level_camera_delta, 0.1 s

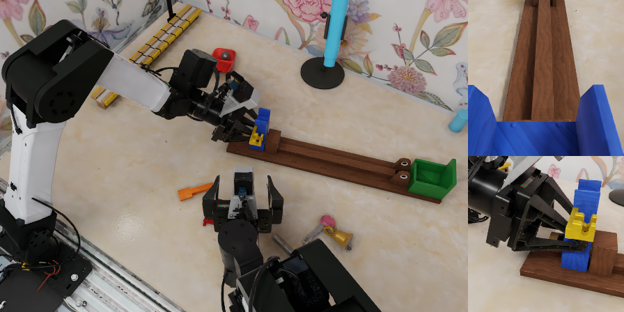R 13 631 356, 3 13 99, 100 -2 -3, 93. L 48 658 498, 90 35 -26, -28 1 -96, 35. Camera 714, -1 83 55, 100 1 0

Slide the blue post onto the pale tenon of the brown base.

R500500500 L502500501499501499465
